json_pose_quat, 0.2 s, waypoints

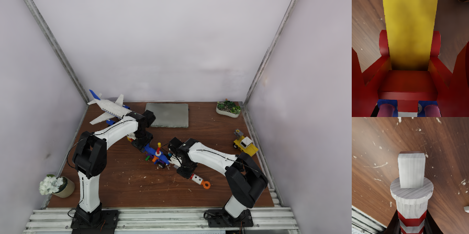R 191 -118 63, -3 -3 -100, 84 -55 -1, 28. L 337 113 68, 0 0 -100, 84 -53 0, 52. Camera -120 -53 896, 63 -1 -78, -1 -100 1
{"right": {"position": [0.191, -0.118, 0.063], "rotation": [0.007, 0.879, 0.476, -0.020], "gripper": 0.028}, "left": {"position": [0.337, 0.113, 0.068], "rotation": [0.001, 0.876, 0.482, 0.001], "gripper": 0.052}}

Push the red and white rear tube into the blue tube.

{"right": {"position": [0.196, -0.106, 0.069], "rotation": [0.001, 0.879, 0.477, -0.012], "gripper": 0.014}, "left": {"position": [0.335, 0.113, 0.065], "rotation": [-0.004, 0.876, 0.482, -0.004], "gripper": 0.038}}
